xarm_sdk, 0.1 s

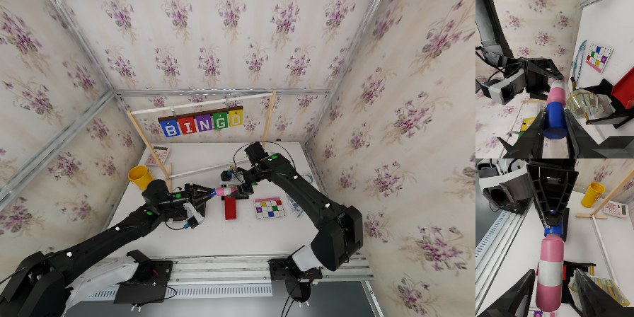R 252 -35 231, -8 75 -66, 97 21 13, 59. L 229 39 240, 25 -96 -8, -2 8 -100, 28. Camera -56 -60 791, 64 -2 -77, -2 -100 1
right.set_servo_cartesian([252.2, -34.8, 230.8, 169.1, -48.0, 110.4])
right.set_gripper_position(542)
left.set_servo_cartesian([229.4, 39.0, 240.2, -94.9, 0.1, -165.6])
left.set_gripper_position(255)

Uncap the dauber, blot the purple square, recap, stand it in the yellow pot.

right.set_servo_cartesian([255.1, -61.3, 251.7, 169.6, -47.4, 109.7])
right.set_gripper_position(667)
left.set_servo_cartesian([227.1, 49.2, 237.8, -95.6, -0.4, -165.6])
left.set_gripper_position(154)
